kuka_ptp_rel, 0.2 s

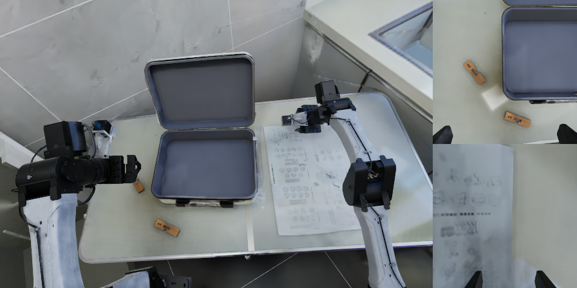R joints 9 158 149 -55 -23 -87, 600 -148 32, 34 44 -83, 90 9 42, 48. L joints 14 76 98 -83 7 11, 275 358 309, 48 1 -88, 3 -100 1, 95. Camera 18 -3 874, 50 17 -85, 9 -99 -14

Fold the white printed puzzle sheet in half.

R: PTP_REL {A1 0.02, A2 -0.61, A3 -1.54, A4 0.41, A5 0.02, A6 0.06}
